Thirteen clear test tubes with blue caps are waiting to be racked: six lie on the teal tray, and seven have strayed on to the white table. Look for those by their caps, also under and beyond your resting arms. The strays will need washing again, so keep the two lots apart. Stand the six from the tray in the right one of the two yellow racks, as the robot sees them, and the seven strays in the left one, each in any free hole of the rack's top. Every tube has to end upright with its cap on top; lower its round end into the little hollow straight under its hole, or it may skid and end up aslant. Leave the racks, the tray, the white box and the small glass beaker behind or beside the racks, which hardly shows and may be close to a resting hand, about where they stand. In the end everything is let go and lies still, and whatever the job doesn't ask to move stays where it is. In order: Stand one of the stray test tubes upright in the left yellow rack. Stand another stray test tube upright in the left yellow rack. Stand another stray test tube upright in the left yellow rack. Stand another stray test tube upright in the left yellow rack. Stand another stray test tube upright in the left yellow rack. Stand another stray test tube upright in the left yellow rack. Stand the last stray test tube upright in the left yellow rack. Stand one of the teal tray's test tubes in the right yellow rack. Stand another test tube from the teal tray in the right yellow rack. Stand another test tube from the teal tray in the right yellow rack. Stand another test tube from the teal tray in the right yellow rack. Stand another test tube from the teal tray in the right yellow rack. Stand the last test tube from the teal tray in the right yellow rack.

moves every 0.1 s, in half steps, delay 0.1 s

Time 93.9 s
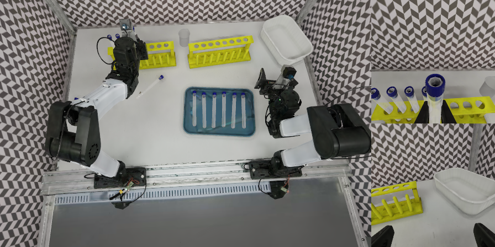C573 R586676358507510599599507492092 L451659384494527596600501506015

L509444513520508498490
L506446513519506499490
L506448513519504499490
L505452511517504500490
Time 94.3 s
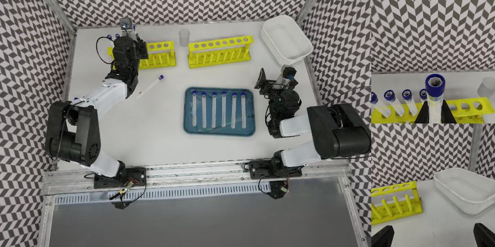C573 R586676358507510599599507492092 L452657385496524597600500504015

L503464508513502498490
L502480503509502499490
L500490500
hold
